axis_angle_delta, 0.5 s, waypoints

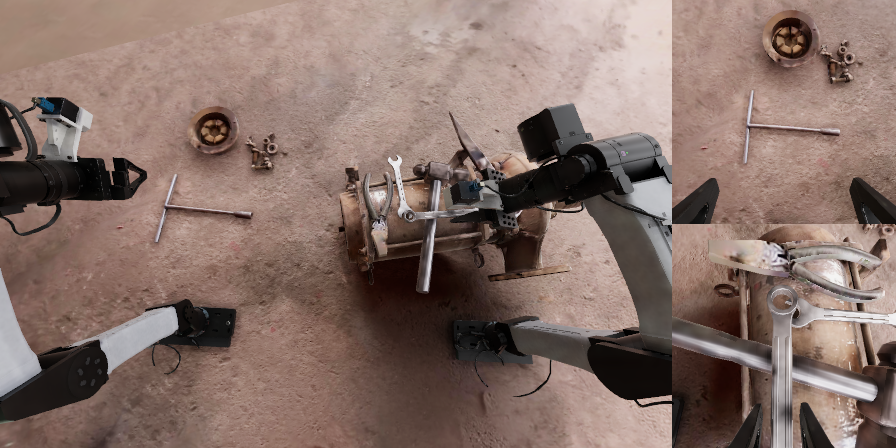R 250 -211 248, -7 57 -82, 99 12 0, 29. L 277 427 313, 48 0 -88, 0 -100 0, 95. Camera 82 3 774, 25 3 -97, 5 -100 -2

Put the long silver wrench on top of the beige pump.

right position: 0.2 -0.3 -1.0; rotation: 0.10 -0.99 0.02 1.4; gripper: 0.0
left position: 0.0 0.0 0.0
